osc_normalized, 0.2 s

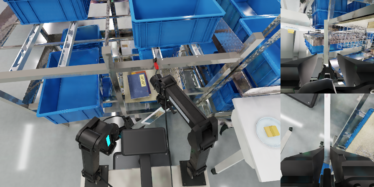R 330 -133 158, -7 -15 -99, 88 45 -14, 9. L 255 1 87, 41 -89 -22, 89 44 -12, 43. Camera 71 20 979, 38 -2 -92, -5 -100 0

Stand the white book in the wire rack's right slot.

[0.021, -0.063, 0.009, -0.027, -0.061, 0.051, 1.00, -0.037, 0.079, 0.024, 0.000, 0.000, 0.000, 0.01]
